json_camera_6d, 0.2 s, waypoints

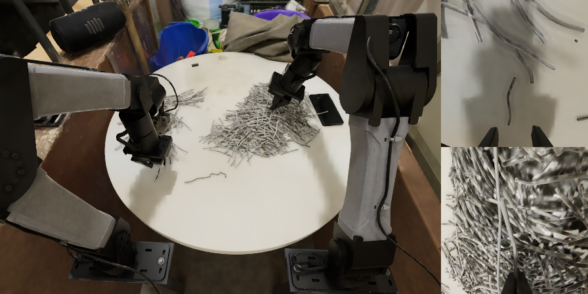R 165 -129 698, -29 50 81, 91 42 7, 3. L -171 46 602, 3 61 79, 98 13 -13, 32. Camera 549, -3 -60 -80
{"right": {"position": [0.165, -0.129, 0.698], "rotation": [0.302, -0.759, 0.577, 0.907, 0.415, 0.071], "gripper": 0.003}, "left": {"position": [-0.171, 0.046, 0.602], "rotation": [0.181, -0.784, 0.593, 0.983, 0.129, -0.130], "gripper": 0.032}}

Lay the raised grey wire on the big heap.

{"right": {"position": [0.165, -0.129, 0.698], "rotation": [0.302, -0.759, 0.577, 0.907, 0.415, 0.071], "gripper": 0.024}, "left": {"position": [-0.171, 0.046, 0.602], "rotation": [0.181, -0.784, 0.593, 0.983, 0.129, -0.130], "gripper": 0.033}}
